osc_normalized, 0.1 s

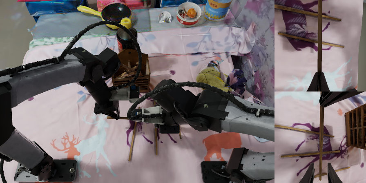R 151 -52 124, 26 41 -87, 96 1 29, 25. L 167 76 98, -33 -37 -87, -93 -3 36, 6. Camera -89 -3 733, 48 1 -87, 1 -100 -1

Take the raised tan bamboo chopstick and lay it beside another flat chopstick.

[0.000, 0.000, 0.000, 0.000, 0.000, 0.000, 0.45, 0.000, 0.000, 0.000, 0.003, 0.004, 0.002, 1.00]
